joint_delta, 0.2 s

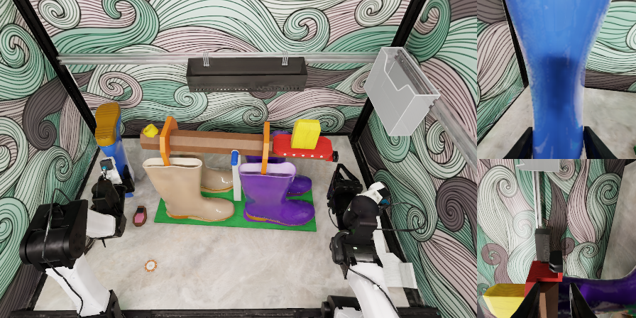R joints -4 48 26 21 0 90, 333 -328 281, 100 -7 0, 0 0 -100, 31. L joints 6 105 34 65 -6 1, 459 376 136, 97 23 -10, 23 -97 -2, 50. Camera -127 -56 888, 64 1 -77, 0 -100 -1

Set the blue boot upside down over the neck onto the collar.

R500500500500500500501 L496477505533492498489
